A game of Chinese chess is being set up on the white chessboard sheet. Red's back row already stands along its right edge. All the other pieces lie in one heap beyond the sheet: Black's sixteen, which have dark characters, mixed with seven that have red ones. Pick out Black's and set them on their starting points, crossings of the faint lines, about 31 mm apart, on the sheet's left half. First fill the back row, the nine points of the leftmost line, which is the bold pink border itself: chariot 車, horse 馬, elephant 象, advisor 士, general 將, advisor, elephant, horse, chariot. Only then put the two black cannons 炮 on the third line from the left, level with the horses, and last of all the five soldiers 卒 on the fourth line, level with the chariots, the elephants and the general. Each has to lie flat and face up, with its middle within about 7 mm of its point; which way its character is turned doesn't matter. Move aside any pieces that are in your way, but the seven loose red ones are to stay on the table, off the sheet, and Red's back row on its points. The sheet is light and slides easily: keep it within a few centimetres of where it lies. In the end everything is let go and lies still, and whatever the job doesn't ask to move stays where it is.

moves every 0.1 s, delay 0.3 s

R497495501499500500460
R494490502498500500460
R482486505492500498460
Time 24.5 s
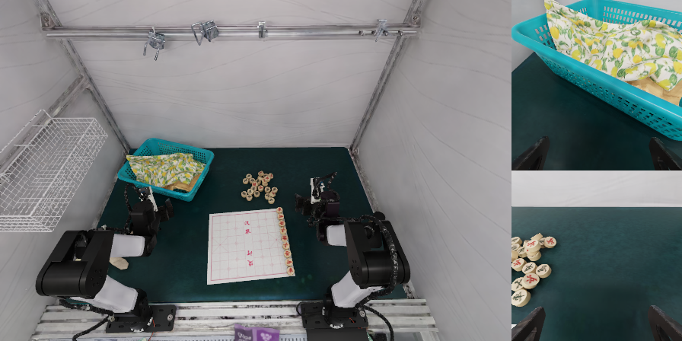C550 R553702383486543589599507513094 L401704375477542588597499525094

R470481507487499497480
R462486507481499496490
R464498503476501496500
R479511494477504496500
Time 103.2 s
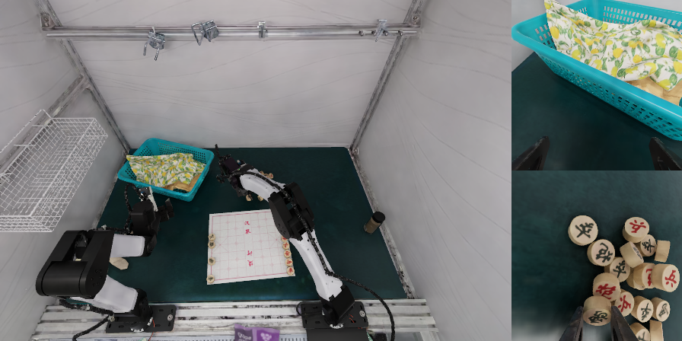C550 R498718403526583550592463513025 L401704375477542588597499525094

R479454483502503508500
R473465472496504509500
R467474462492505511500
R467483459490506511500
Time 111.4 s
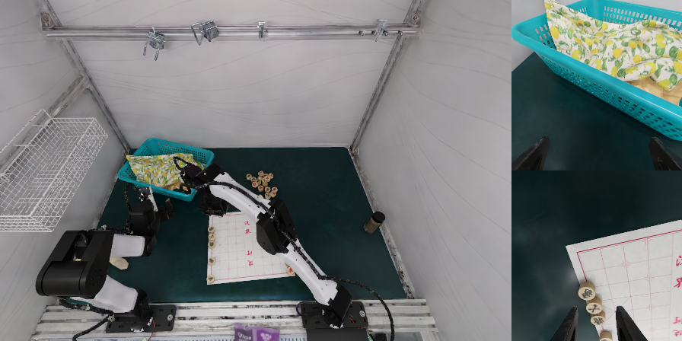C550 R466705363496600506598505480035 L401704375477542588597499525094

R529482526504512504500
R524482525504511504500
R525482527505511505500
R525483527505511505500
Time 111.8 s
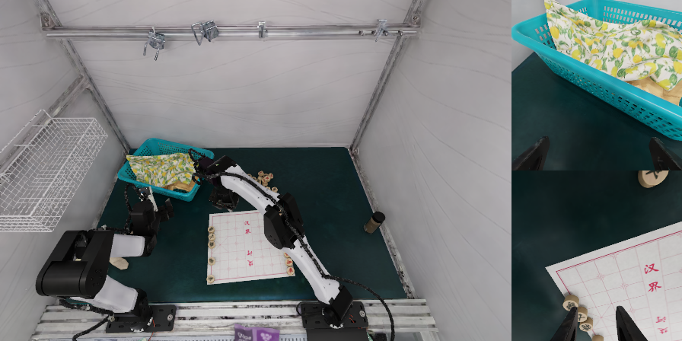C550 R474704367498600505596504471035 L401704375477542588597499525094

R529483528505513504500
R522483524505511504500
R525485525505511504500
R526486526505511504500
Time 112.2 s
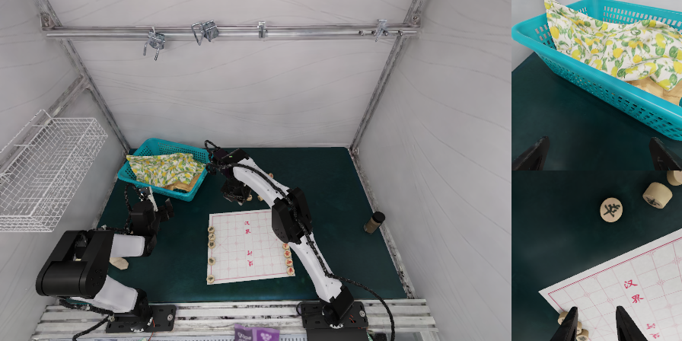C550 R484703375498600505591504460035 L401704375477542588597499525094

R531487529505513504500
R525487524504511504500
R526488525504511504500
R525489525505511504500
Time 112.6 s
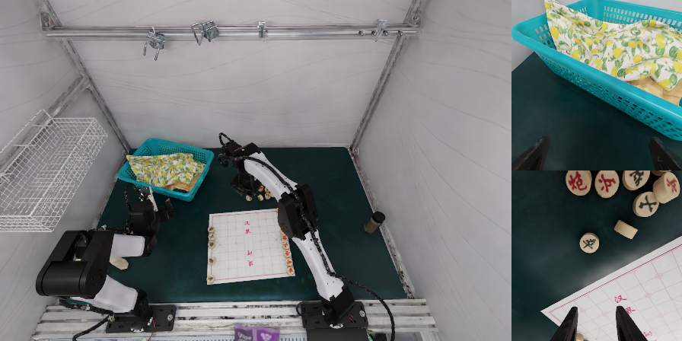C550 R495703383498600506585505447035 L401704375477542588597499525094

R528491528505512504500
R523494523504510503500
R525497526504511503500
R525502527503511502500
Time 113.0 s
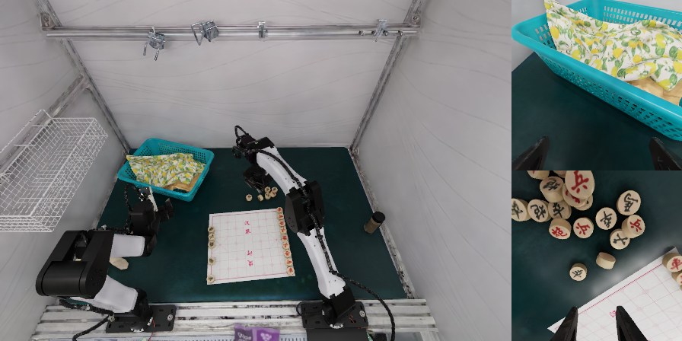C550 R505702390498600508578506437035 L401704375477542588597499525094

R525508526502511502500
R522511520500509501500
R520514514499508501500
R514512513500506501500
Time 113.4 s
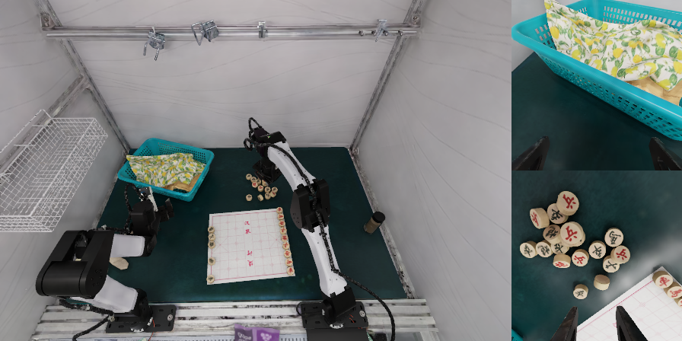C550 R512700397497599512571511430035 L401704375477542588597499525094

R512512512500505501500
R511512512500504501500
R508510511501503501500
R505510508500502501500
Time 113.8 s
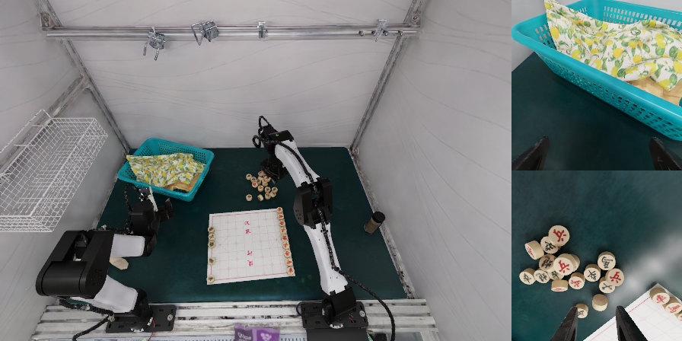C550 R519702401498599511565510425035 L401704375477542588597499525094

R502510506
R501513505
R502515505499501500500
R503516504
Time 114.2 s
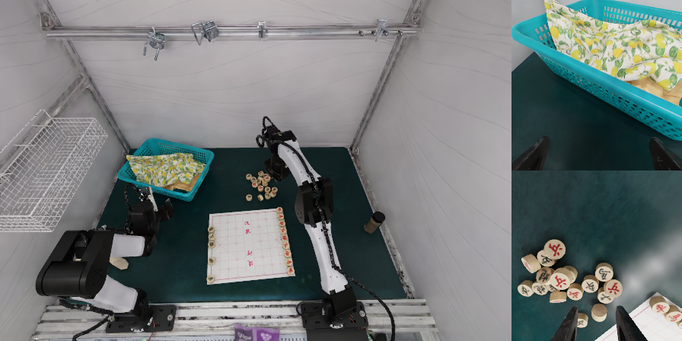C550 R522704403498599511563510423035 L401704375477542588597499525094

R502512506
R502509505
R502508505
R502508505
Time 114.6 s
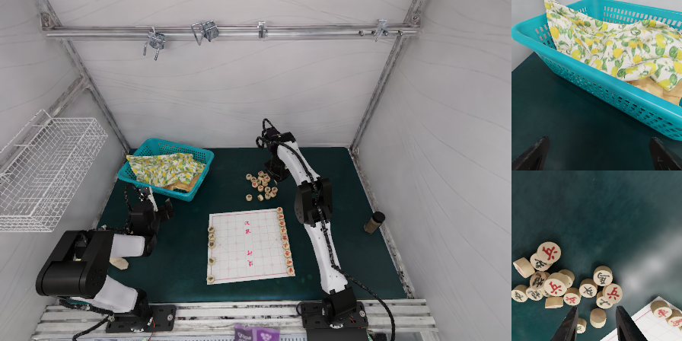C550 R522707402498600509563508422035 L401704375477542588597499525094

R502508504
R501508504
R501507503
R500505503
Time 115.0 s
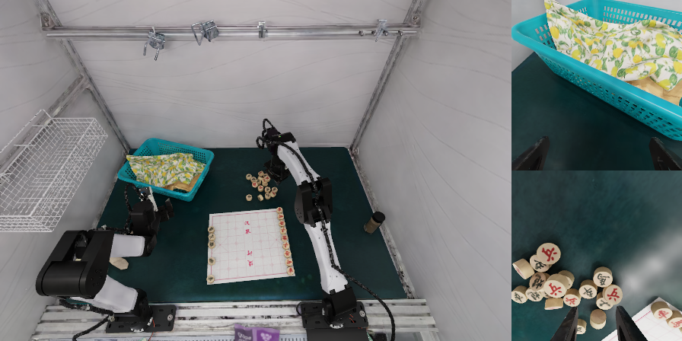C550 R522707403498600509563508422035 L401704375477542588597499525094

R500503501
hold
hold
R500498500
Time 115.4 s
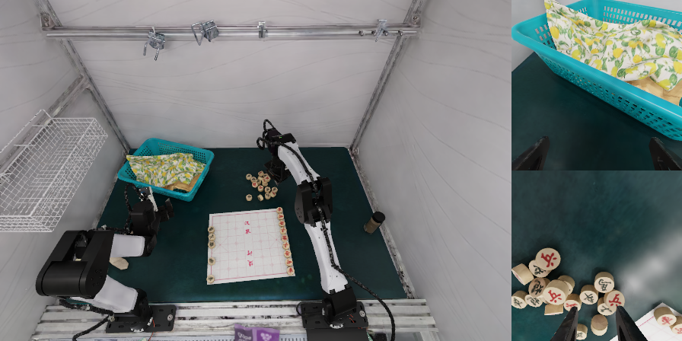C550 R523709404498600509562508422035 L401704375477542588597499525094

R500497500
R500497500
R500497500
R500497500
R500497501
R500497501
R500506500498500500500
R500514498497500499500
R501515497496500499500
R502521494494500498500
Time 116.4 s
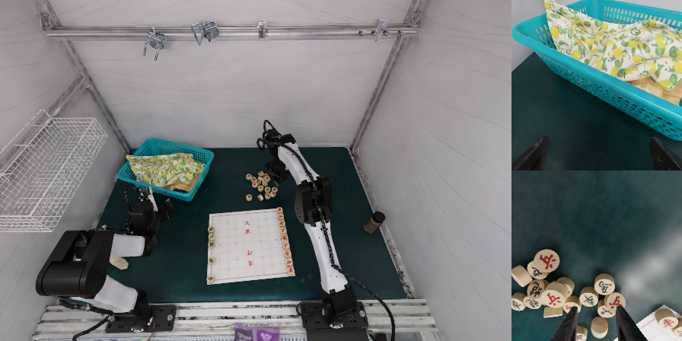C550 R523710404498600509562509422035 L401704375477542588597499525094

R502523493494500498500
R502522493494500498500
R502517494495500498500
R502516494495500498500
